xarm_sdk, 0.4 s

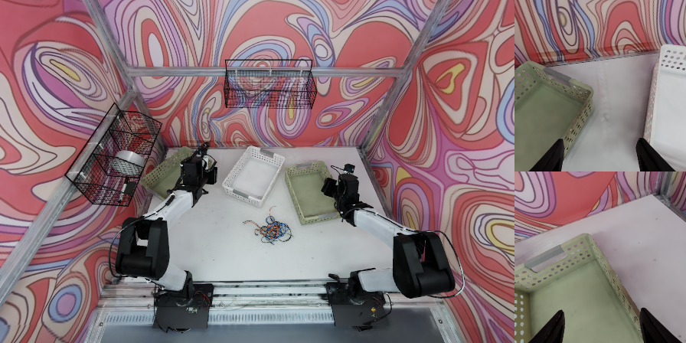R 400 -287 138, 86 -10 -50, -23 -95 -21, 66. L 456 259 172, 86 -5 -50, -9 -99 -6, 62. Camera -130 50 879, 63 -1 -78, -1 -100 0
right.set_servo_cartesian([400.1, -287.2, 137.7, -157.2, -57.4, -33.2])
right.set_gripper_position(620)
left.set_servo_cartesian([455.8, 259.3, 171.9, -172.8, -59.6, -11.5])
left.set_gripper_position(579)

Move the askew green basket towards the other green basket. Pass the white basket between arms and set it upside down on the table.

right.set_servo_cartesian([345.5, -277.9, 134.3, -163.5, -32.4, -52.2])
right.set_gripper_position(573)
left.set_servo_cartesian([511.9, 184.3, 143.9, -184.2, -37.5, -18.0])
left.set_gripper_position(453)
